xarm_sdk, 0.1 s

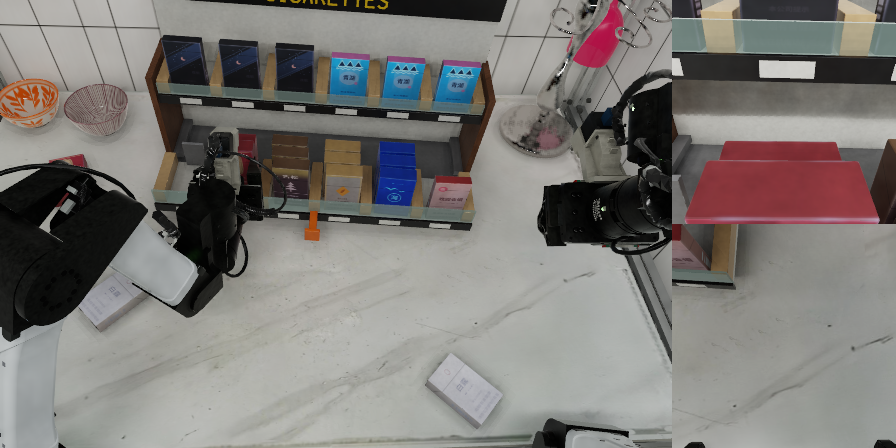R 264 -333 222, 50 -2 -87, -2 -100 1, 70. L 456 98 120, 99 -9 -10, -8 -100 2, 49. Camera -120 3 742, 59 -7 -80, -5 -100 5
right.set_servo_cartesian([263.9, -332.7, 221.6, 179.3, -29.8, -0.6])
right.set_gripper_position(641)
left.set_servo_cartesian([456.0, 98.5, 120.2, 169.1, -83.9, 6.1])
left.set_gripper_position(454)

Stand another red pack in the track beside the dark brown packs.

right.set_servo_cartesian([263.9, -332.7, 221.7, 179.3, -29.9, -0.6])
right.set_gripper_position(642)
left.set_servo_cartesian([460.7, 96.6, 108.2, 178.9, -82.1, -3.7])
left.set_gripper_position(359)
